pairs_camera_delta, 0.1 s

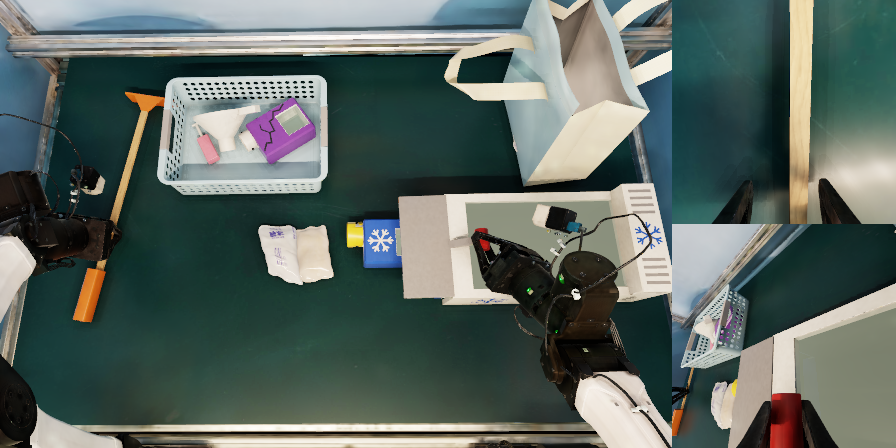R 235 27 761, -43 -59 68, 75 18 64, 20. L -420 17 867, 7 -5 100, 99 15 -6, 46. Camera 853, -1 -29 -96

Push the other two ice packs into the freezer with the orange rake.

R: position x=+2 y=+0 z=+2 rotation rx=-0.9 ry=-1.1 rz=+0.4 grip=-20 | L: position x=+5 y=+7 z=+3 rotation rx=-1.0 ry=+0.5 rz=+0.0 grip=-44
